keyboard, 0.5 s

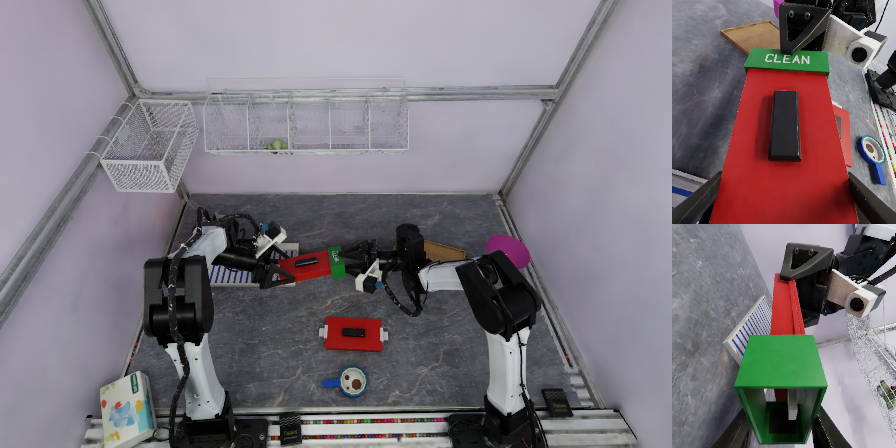R 27 764 501, -99 13 6, -10 -92 37, 40. L -119 760 475, 90 43 3, 21 -37 -90, 83. Camera 894, 1 77 64, 100 -1 0

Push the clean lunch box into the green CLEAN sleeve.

R> d2 w3 e1 x40 L> d8 f7 w8 e1 x41
